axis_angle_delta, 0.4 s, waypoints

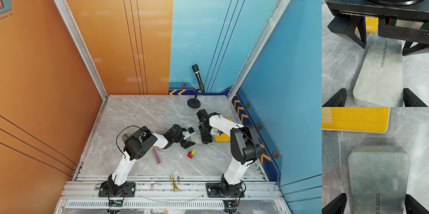R 312 -247 37, 3 -16 -99, -100 -3 -3, 79. L 308 -157 33, 22 -88 -43, -97 -24 -2, 76. Camera -133 54 880, 65 1 -76, 0 -100 0

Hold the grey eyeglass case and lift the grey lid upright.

right position: -0.4 -0.1 0.0; rotation: -0.54 0.84 -0.01 1.0; gripper: 6.9
left position: -0.4 0.2 -2.3; rotation: 0.69 0.70 -0.19 2.1; gripper: 6.6
